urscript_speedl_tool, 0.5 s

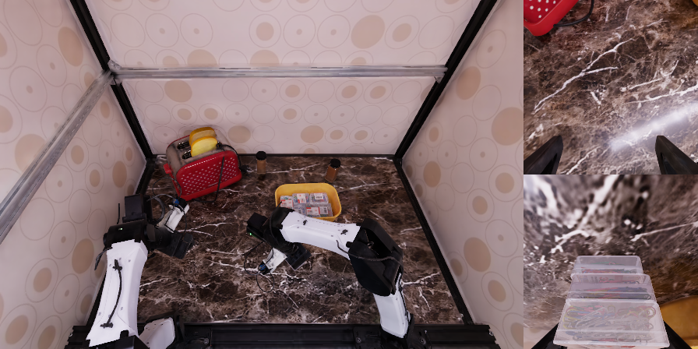R 111 826 373, 33 92 23, -58 1 81, 73. L -244 723 365, 21 87 44, 91 -1 -42, 87. Camera 895, 0 76 65, 100 0 0

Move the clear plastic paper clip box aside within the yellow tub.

speedl(in_tool([-0.026, -0.002, -0.060, 0.00, 0.05, 0.02]), a=5) # right
rq_move(16) # right
speedl(in_tool([0.000, 0.000, 0.000, 0.00, 0.00, 0.00]), a=5) # left
rq_move(17) # left
